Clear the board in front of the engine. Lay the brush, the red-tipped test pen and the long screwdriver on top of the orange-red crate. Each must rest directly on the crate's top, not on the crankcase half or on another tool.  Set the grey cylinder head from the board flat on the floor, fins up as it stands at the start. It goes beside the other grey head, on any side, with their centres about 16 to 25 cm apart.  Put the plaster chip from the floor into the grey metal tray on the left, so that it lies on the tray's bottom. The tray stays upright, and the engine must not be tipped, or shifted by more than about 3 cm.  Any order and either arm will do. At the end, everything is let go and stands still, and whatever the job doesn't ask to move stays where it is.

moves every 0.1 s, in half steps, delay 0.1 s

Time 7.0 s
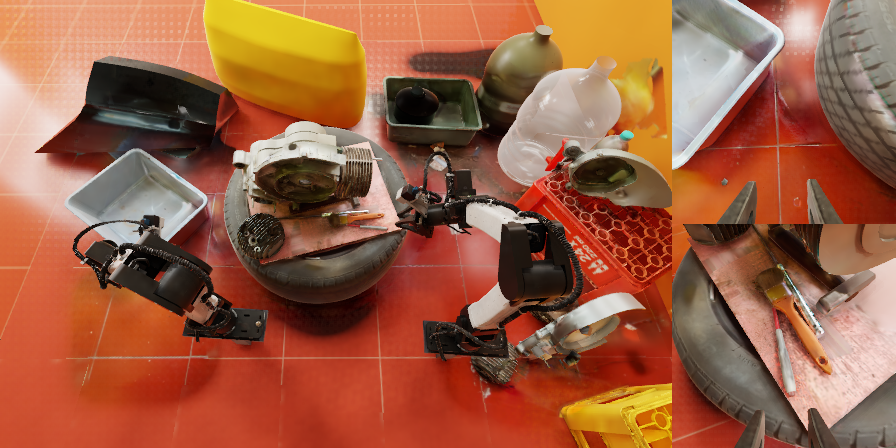C562 R544720368421559514524510597028 L388730351506572569600494497032

R446522515520474518500 L456550497531510510500
R463506509517484515500 L460550496529510511500
R475496505513490514500 L460550496526510509500
R485492497506492511500 L456550495524508509500
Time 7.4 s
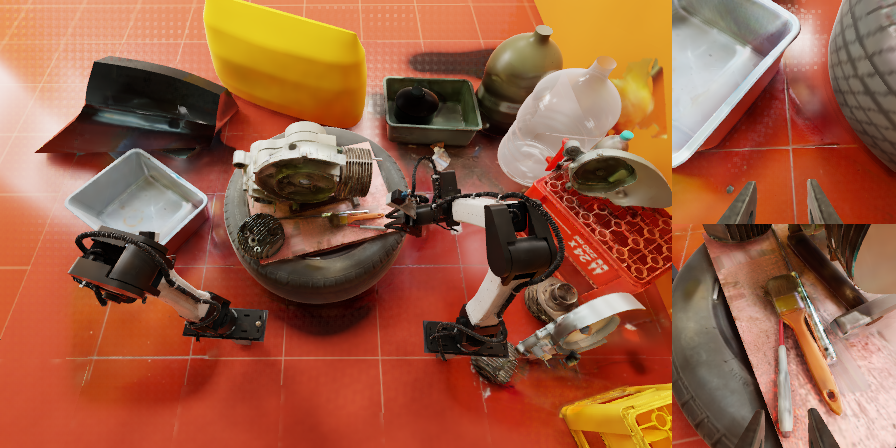C562 R539724370417555512516503599028 L383741348507568573600494497032

R488494490502494510500 L448546496525508511500
R489496488498494509500 L444546495525506511500
R489496486498494509500 L448548494522506510500
R489496488497494507500 L451550491522506508500
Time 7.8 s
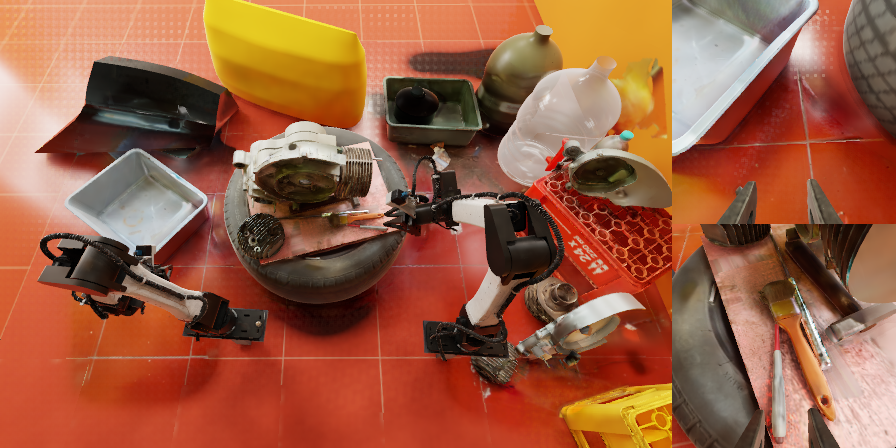C562 R538723371416553512515501599028 L374754345506563577600496495032

R492500489497496505500 L455552491522506506500
R496500493 L459554488521504504500
R499502496 L463552489521504502500
L480530494518504500500
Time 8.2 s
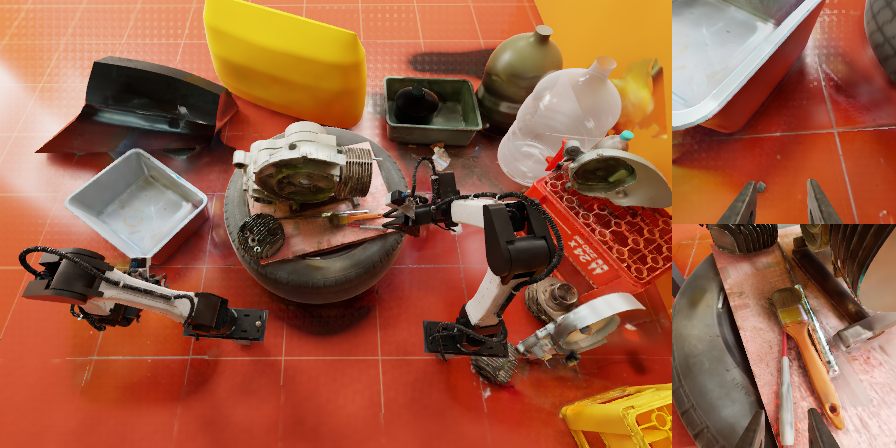C562 R537723370415551510513502599028 L367764342506561579600498494032

L487526498518504500500
L496524501520502496500
L498532500519502492500
L502524500517500493500
